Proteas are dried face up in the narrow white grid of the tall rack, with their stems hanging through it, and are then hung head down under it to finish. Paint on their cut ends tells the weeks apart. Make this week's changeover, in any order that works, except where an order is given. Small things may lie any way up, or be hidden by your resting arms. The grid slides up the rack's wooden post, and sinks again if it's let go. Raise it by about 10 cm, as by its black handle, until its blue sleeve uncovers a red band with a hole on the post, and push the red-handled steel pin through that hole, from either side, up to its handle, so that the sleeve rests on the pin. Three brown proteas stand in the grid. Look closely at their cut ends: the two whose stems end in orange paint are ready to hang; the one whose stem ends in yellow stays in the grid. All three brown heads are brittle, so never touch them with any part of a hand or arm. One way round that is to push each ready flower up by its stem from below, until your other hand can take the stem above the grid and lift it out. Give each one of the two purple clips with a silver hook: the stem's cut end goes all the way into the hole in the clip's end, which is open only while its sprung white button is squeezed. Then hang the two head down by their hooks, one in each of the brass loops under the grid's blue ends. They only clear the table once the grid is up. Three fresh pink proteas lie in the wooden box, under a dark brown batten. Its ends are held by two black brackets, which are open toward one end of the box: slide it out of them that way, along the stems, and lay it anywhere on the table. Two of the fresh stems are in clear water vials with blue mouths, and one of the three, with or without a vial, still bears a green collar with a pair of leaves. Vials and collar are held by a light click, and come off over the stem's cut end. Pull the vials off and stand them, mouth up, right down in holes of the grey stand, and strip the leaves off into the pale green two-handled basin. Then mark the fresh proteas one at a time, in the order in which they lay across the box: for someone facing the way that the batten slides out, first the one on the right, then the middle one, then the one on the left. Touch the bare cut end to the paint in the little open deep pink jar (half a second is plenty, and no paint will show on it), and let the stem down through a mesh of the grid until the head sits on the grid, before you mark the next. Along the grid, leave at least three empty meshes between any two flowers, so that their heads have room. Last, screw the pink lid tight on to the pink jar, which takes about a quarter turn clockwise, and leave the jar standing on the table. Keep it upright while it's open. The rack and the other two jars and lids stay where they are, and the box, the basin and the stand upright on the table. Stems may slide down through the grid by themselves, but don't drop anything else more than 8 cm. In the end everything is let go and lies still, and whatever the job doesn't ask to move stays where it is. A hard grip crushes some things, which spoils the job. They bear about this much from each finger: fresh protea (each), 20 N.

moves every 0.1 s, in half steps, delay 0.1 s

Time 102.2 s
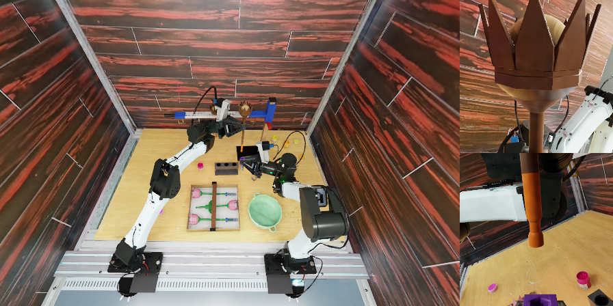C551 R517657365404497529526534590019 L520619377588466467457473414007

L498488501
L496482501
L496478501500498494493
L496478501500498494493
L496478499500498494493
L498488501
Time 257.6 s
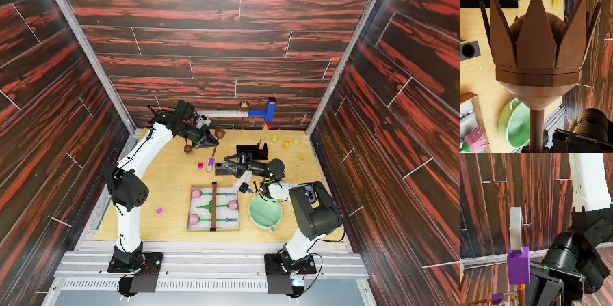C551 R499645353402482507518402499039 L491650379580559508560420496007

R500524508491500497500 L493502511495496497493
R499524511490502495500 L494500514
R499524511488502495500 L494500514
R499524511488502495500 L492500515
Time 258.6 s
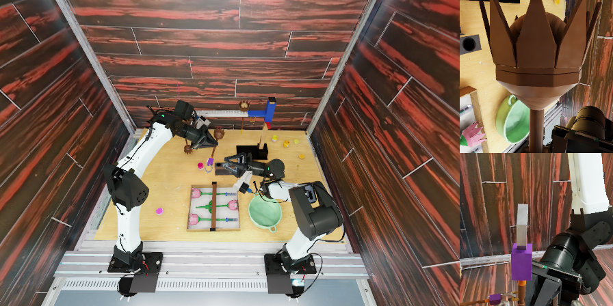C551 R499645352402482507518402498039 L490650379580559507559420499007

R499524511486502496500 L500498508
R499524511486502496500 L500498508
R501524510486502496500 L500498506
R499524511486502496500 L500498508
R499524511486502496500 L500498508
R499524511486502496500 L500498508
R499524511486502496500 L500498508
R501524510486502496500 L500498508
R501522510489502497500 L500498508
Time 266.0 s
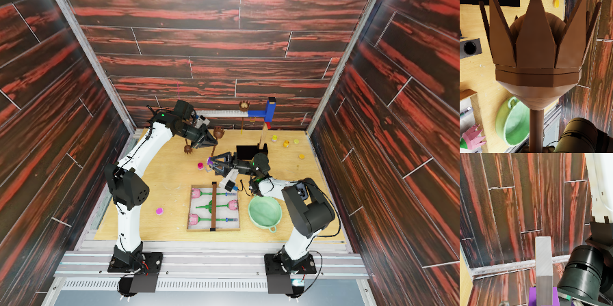C551 R485647354401485505515401506039 L491650380581559508559419498007

R499494502
R501494502
R500496500
R500496500
R500496500
R500496500
R500496500
R500496500
R500496500
R500496500502498501460
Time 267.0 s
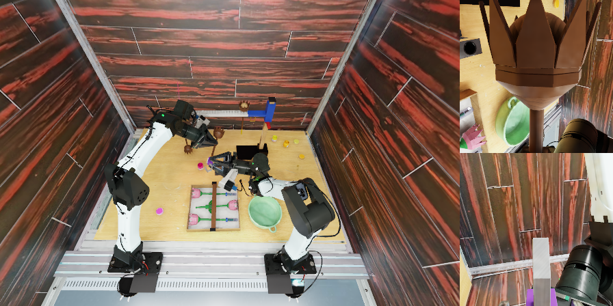C551 R485647354401485506515401505039 L491650380581559508559419498007

R500496500502498501460
R500498500502498501482
R501498498502498501483
R501498498501498502483
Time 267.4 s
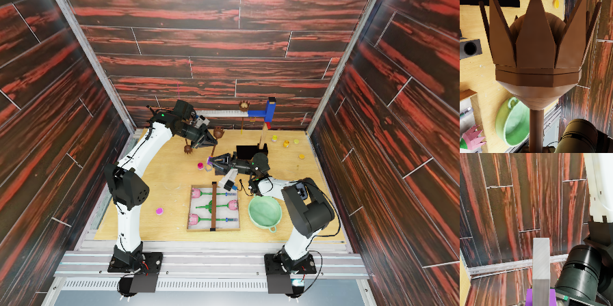C551 R485646354401485506516401505018 L490650381581558508559419499007

hold
hold
hold
hold
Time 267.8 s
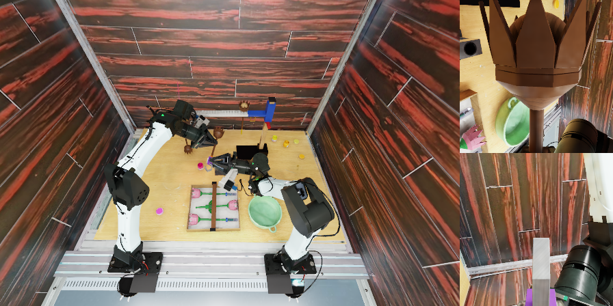C551 R485646354401484506516401505018 L490650381581558508559419499007

hold
hold
hold
L502500499501500502523
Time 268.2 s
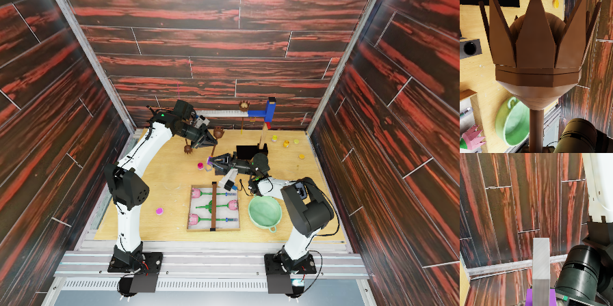C551 R485646354401484506516401505018 L490650381581558508559419498007

L500502500501500502523
L500500500501500502518
hold
L494498502
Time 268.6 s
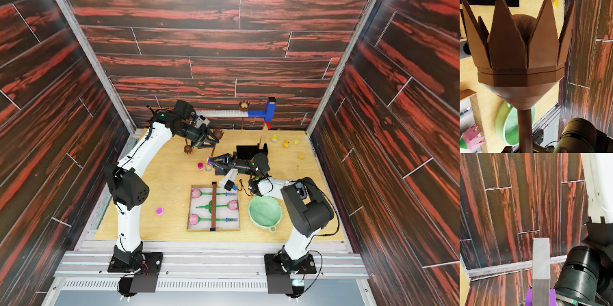C551 R485646354401484505516401506017 L490650381581558508559419499029

L490496501
L470480499
L451464496
L440456495
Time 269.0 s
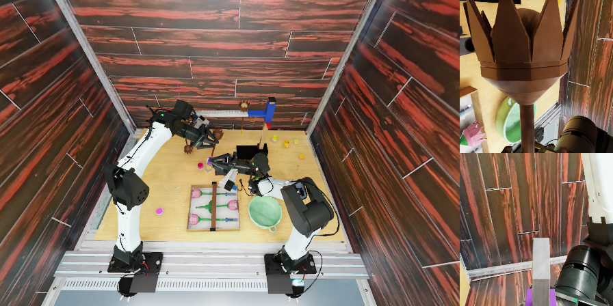C551 R485646354401484505516401506017 L488648380581559508559419499029

L439464492501500504500
R505500509496506501490 L461490476499502509500
R512500517490512503490 L481506466496504514500
R523498533473524506490 L494524460496504520500
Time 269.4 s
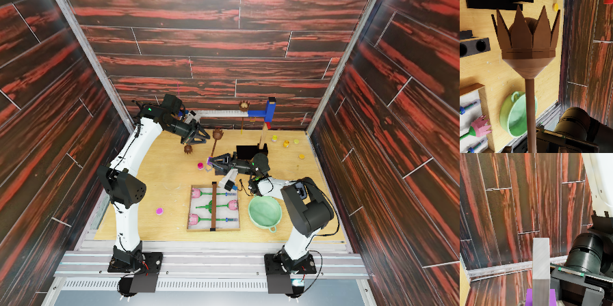C551 R485646354401484505516402506017 L481645379580560508560420500029

R534496548455534512490 L495528457499502523500
R546496563443544518490 L501528456502500527500
R554488573438548523490 L502524458504500526500
R561488577435552528490 L500520466508498525500
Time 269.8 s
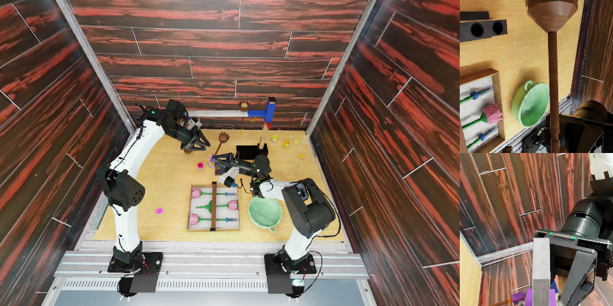C551 R489647361405482524523406523017 L482650373573568504568426502029

R567492582435554533490 L498522471508498525500
R573498582435554534490 L498526473506496525500
R578500583436554538490 L500528473506496527500
R583502581439554541490 L498526473506496525500
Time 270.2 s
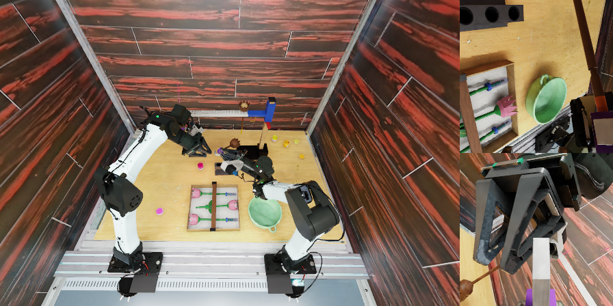C551 R497647372416481551543420541017 L483656368566575503575434501029

R587504580441554545490 L497522478505494524500
R590506577446556548490 L497524476506494525500
R594508576449556551490 L498528471504494528500
R598508573454558554490 L498526471504494526500
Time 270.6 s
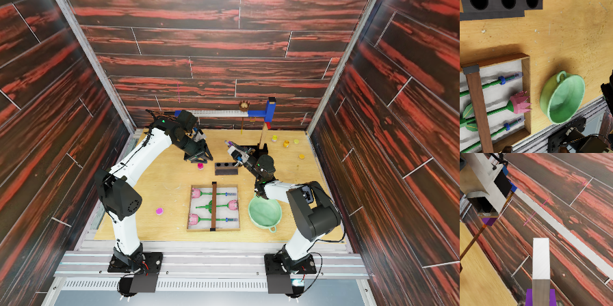C551 R508650383436484575568443546017 L484661363557582502582443501029

R599508572457558557490 L495520478505494524500
R601508572463560557490 L493524477506494525500
R602508573466560559490 L494528473504494528500
R598514568471558557490 L495528470504494528500
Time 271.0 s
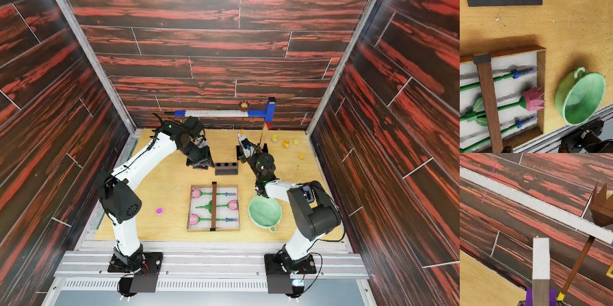C551 R520651393462487592590470533017 L485666358548588501588452501029

R595520563475556556490 L495522476505494524500
R576524563482546545490 L490524476506492525500
R560526565486538538490 L490526474506492527500
R538520564493524525490 L492524473506494527500
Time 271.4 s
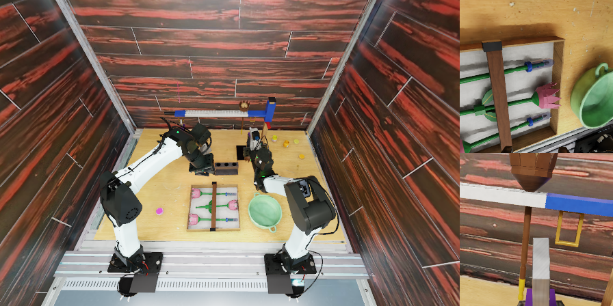C551 R530655403486492599599493513017 L486672353538592500592462501029

R524514559496516516490 L493522477506494525500
R516502552499508511490 L491524478506494525500
R510496547500506506490 L490530474504492528500
R508492539502504506490 L489532472502492529500
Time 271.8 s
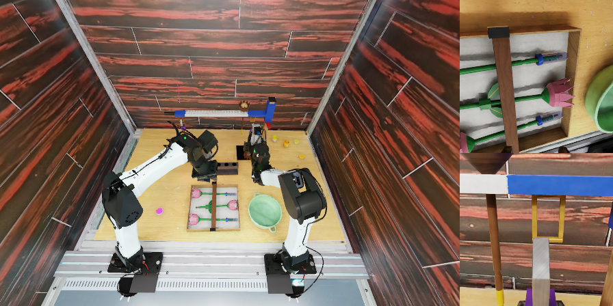C551 R532658412492494599600498508017 L488676348529596500596471501029

R507494536 L490528474502494529500
R505498524 L486532475502492529500
R506498513 L485540473502492533500
R506496506 L485554465499492538500
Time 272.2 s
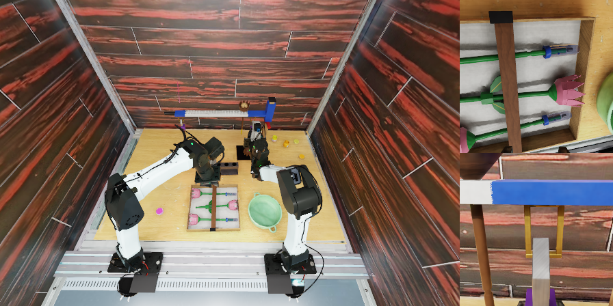C551 R532658416493493600600499507017 L489679343522598501598478501029

R504496505 L488560460498494542500
R506494505 L484560463498494540500
R506494505 L479552471498494536500
R506494505 L473534487501492529500
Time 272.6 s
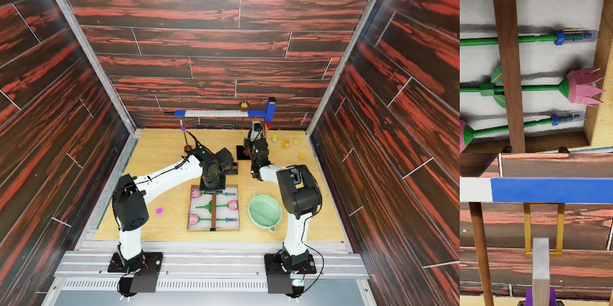C551 R532658416493494600600499507017 L492686337510600500600490501029

R506494505 L472520496503492522500
R506494505 L473516500501494518500
R504494505 L477514499501496518500
R503496503 L477514499501496516500
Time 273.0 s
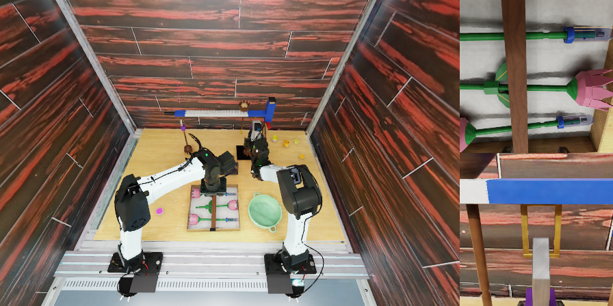C551 R533657416493493600600500507017 L491686337507600501600493503029

L477514499501498516500
L479514498501498516500
L479514498501498516500
L479514498501498516500
L478514496501498516500
L478514496501498516500
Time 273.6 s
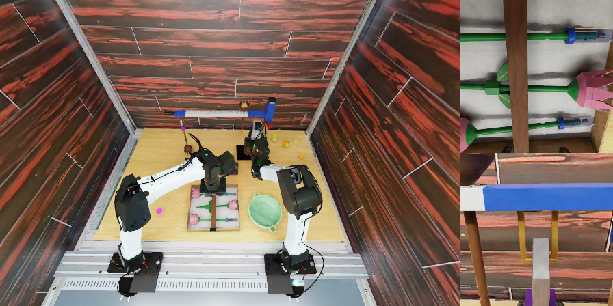C551 R533657416494493600600500506017 L491687337506600501600494503029

L482514497500498515500
L484512496500498513500
L484512496499498511500
L484510496499498511500
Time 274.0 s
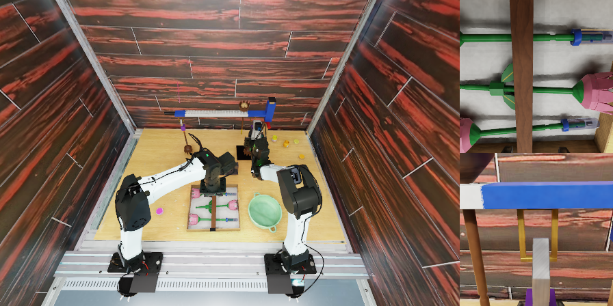C551 R533657416494493600600500506017 L490687337504600501600496504029

L484510496499498511500
L486510496499498511500
L486510496499500511500
L487510498499500511500
L487510498499500511500
L487510498499500511500
L487508498499500511500
L487508498500500508500
L489506499500500508500
L491504499500500506500
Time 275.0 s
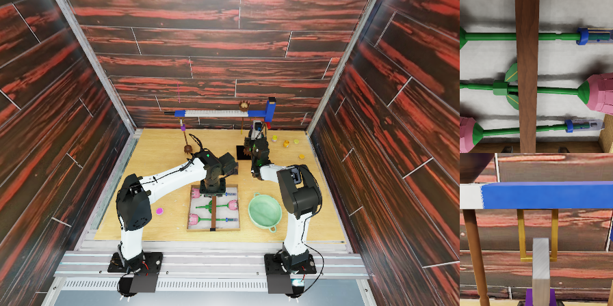C551 R533657416494493600600500506017 L489688337503600500600497504029

L491504499500500506500
R499500509 L491504499
R499500517 L491504499
R499500523 L491504499
R499500525 L494502500
R497502524 L494504500
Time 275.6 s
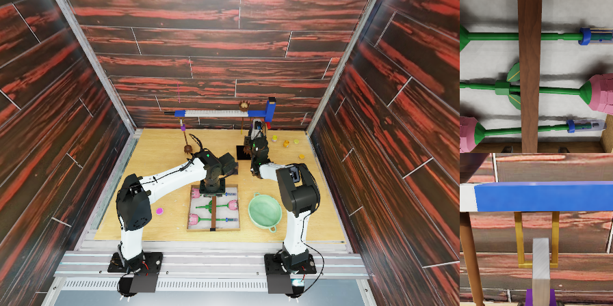C551 R533657419494493600600500506017 L489688336502600500600498504029

R497502524 L496502499
R496508520 L496502501
R495512518 L496502501
R495512512 L496502501
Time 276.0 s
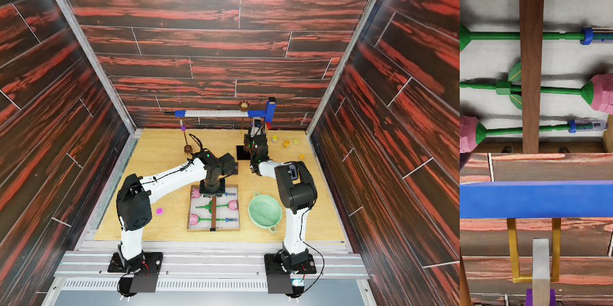C551 R533658423495493600600500505017 L489688336501600500600499504029

R495512506
R496512501
R496508501
R496512499
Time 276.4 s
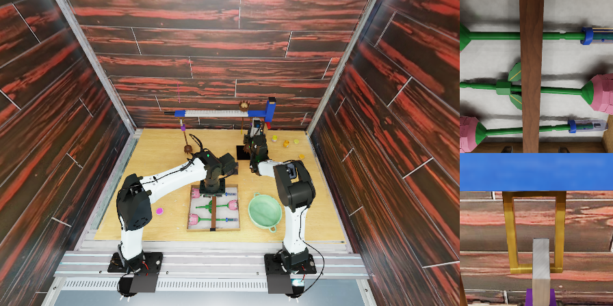C551 R533661424495494600600500505017 L489688336501600500600499504029

R498512499
R497512497
R497512497
R497512497
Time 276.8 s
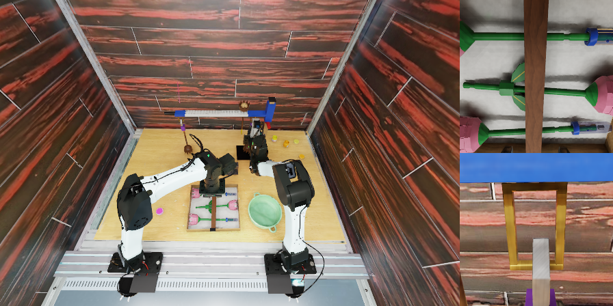C551 R533661424495492600600500505017 L488689336500600500600500504029

R497512497
R497512497
R497512497
R497512497
R497512497
R499512496
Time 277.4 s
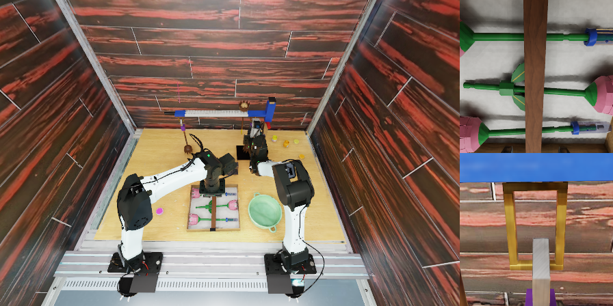C551 R533661424494492600600500506017 L488688336500600500600500504029

R499512498
R499510498
R500510500
R500510500
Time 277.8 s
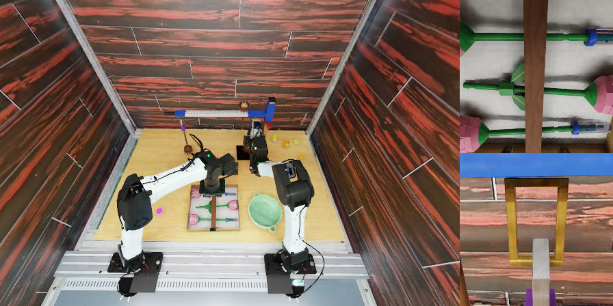C551 R533661423494492599600501506017 L488688336500600500600500504029

R500510500
R500510500
R500510500
R500510500
R499510498
R500508500
R500508500
R500508500
R500508500
R500508500
R500508500
R500508500
R500508500
R500508500498500499514 L500510500
R500508500 L499522498
R500506500499500498521 L499546498
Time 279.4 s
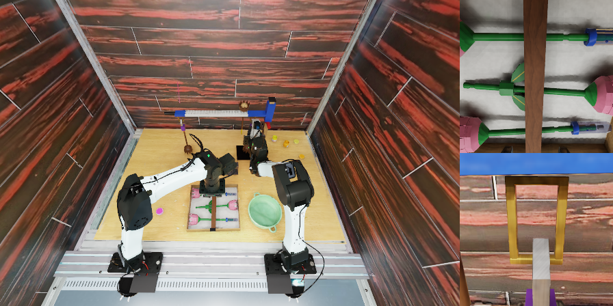C551 R533662423494492600600500506029 L488688337500600501600500504029

R500500500500500500510 L496570495
R500494500502500499506 L497574497
R500490500 L502570501
R499492490 L507560504
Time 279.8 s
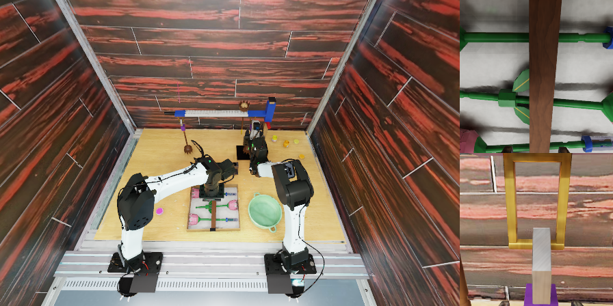C551 R533663423494493600600500506039 L487698335498600499600502504029

R499492482 L508554506
R500492458 L506542505
R500476446507498502500 L505532503
R503454441513500502500 L502524501
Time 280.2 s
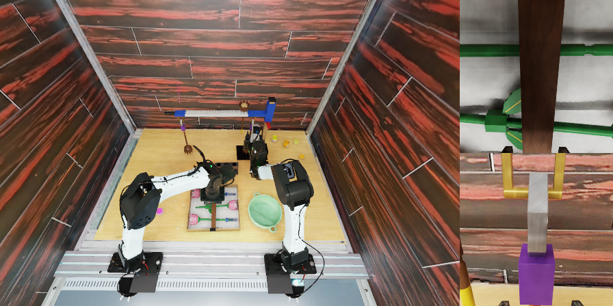C551 R534673419494502600600498506039 L488705336499600500600501504029

R499424448521500506500 L499516498
R495412456525500507500 L497514497
R495420464523500506500 L494512495
R499430469520502504500 L494512495
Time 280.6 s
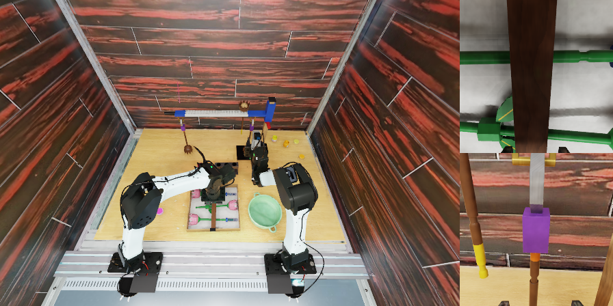C551 R534672412492501600600498508039 L489705337501600501600499504029

R500436473518502505500 L494512494
R500436479518502505500 L494512494
R500434479518502505500 L492512494
R499434477518502505500 L492512494
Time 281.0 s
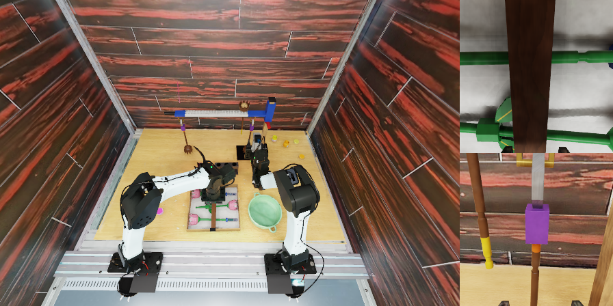C551 R534672409492500600600498508039 L489705337501600501600499504029

R499436475516502505500 L492512494
R499436482516504505500 L492510494
R498436488518504505500 L494510495
R500438492518504505500 L494510494
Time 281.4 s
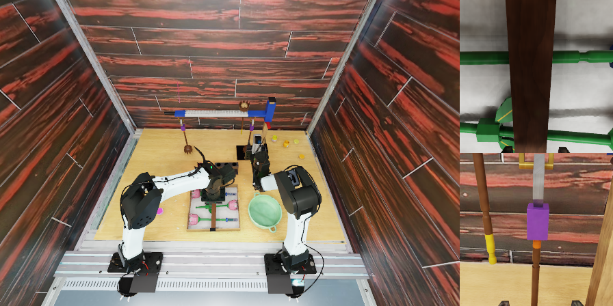C551 R534672407492500600600499508039 L489705336501600501600499504029

R500440492516502505500 L494510495
R500442492516502504500 L494510495
R500444492516502504500 L493510496
R498442494516502504500 L494510495
R498442494516502504500 L494510495
R498442494516502504500 L494510495
R498442494516502504500 L493510496
R498442494514502504500 L494510495
R498442494516502504500 L494510495
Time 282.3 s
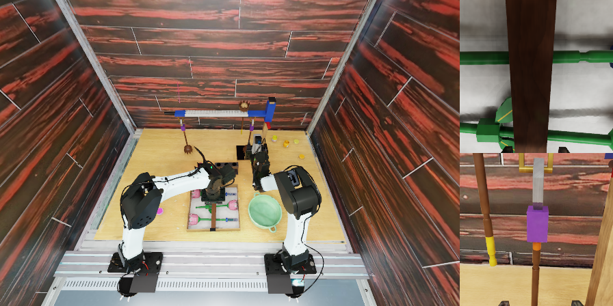C551 R534671407492499600600499508039 L488706336500600501600500504029

R498446494514502504500 L494508495
R499456496511502503500 L494508495
R499460496511502503500 L494508495
R499460496511502503500 L494508495
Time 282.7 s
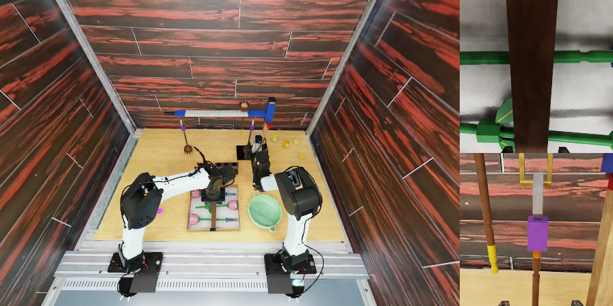C551 R534669407492497600600499508039 L488706336500600501600500504029

R499460496511502503500 L494508495
R499462496509502503500 L495506497
R499462496509502503500
R499464496509502501500
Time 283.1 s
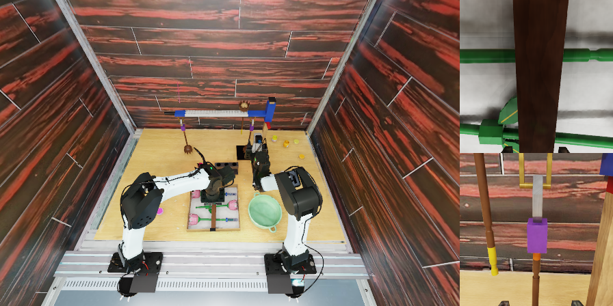C551 R534668406492496600600500508039 L488707336500600500600500504029

R499468498509502501500
R499472498507502502500
R499472498507502502500
R499474498507500502500
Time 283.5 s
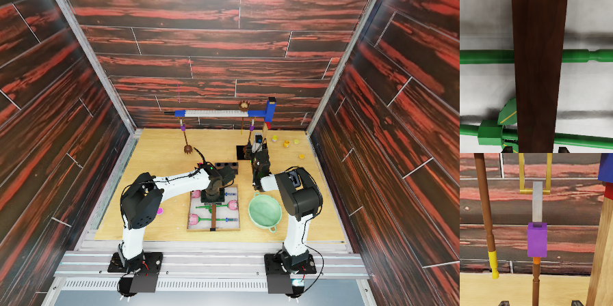C551 R534667406493496600600500507039 L488707336500600500600500504029

R499472498507500502500
R499472498507500502500 L512500498498498501500
R499472498507500502500 L526502496
R499474498507500502500 L526500496
R499474498507500502500 L530496497
R499476498507500502500 L529490498
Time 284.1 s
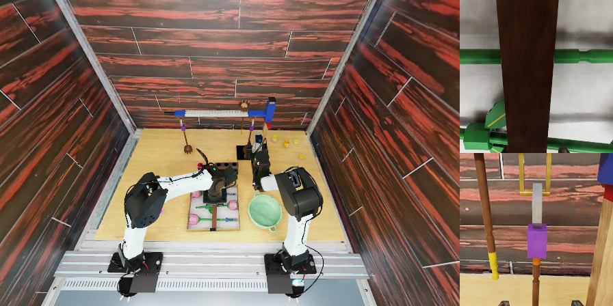C551 R534667406493495600600500507039 L490708335499600500600501504029

R499480498 L530492501
R500482500 L525494499
R500482500 L522494497
R498484501 L522492497
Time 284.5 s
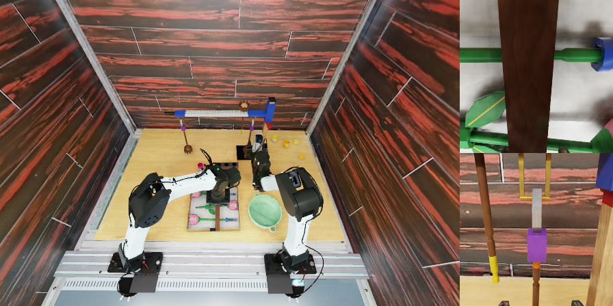C551 R534666406493494600600500507039 L494708336499600500600501504029

R498484501 L523492499
R500484500 L516492499
R500484500 L510494499
R498484499 L504492501
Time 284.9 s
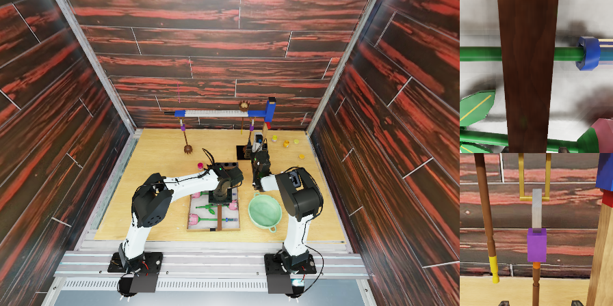C551 R534666406493494600600500507039 L496708336499600500600501505029

R498484501 L503490503
R500484500 L503490503
R498484499 L503492503
R500484500 L503492503
R498484501 L503492503
R498484499 L503492503
R500484500 L503492503
R500484500 L503492503
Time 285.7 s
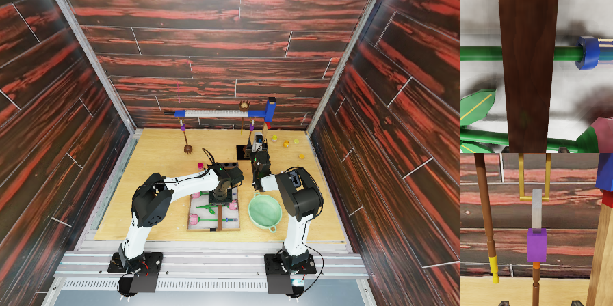C551 R534666406493494600600500507039 L496708336499600500600501505029

R498484501 L502494501
R498484499 L502496501
R500484500 L502496501
R498484501 L502496501
R498484501 L502496501
R498484499 L502496501
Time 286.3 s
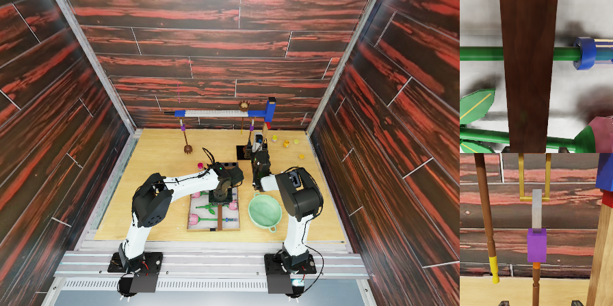C551 R534666406493494600600500507039 L496707336499600500600501505029

R498484501
R500484500
R500484500
R498484501
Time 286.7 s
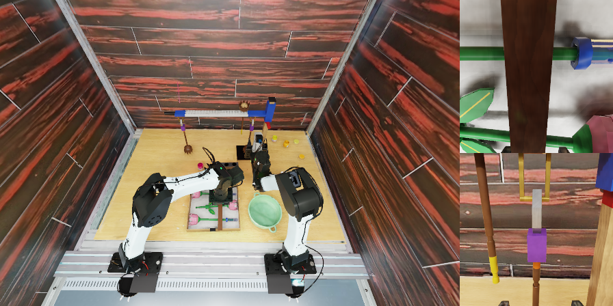C551 R534666406493494600600500507039 L496707336499600500600501505029

R498484501
R498484501
R498484499
R500484500
R500484500
R498484501
R498484501
R498484501
R498484501 L500500500502500499471
R500484500 L500500500502500499471
R500486500 L501500502502500499481
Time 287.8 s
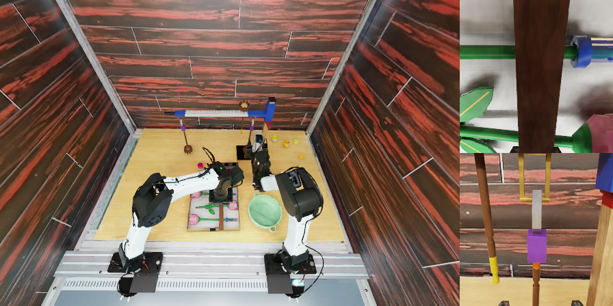C551 R534666406493494600600500507039 L496707336499600499600501505020

R498488501 L499500502502500499481
R498490501 L499500502502500499481
R498492501
R498492501
R500492500
R500492500
R500494500
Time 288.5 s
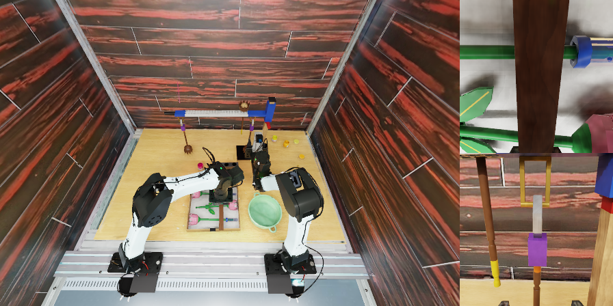C551 R534665406493493600600500507039 L496707336499600499600501505020

R498496501
hold
hold
hold
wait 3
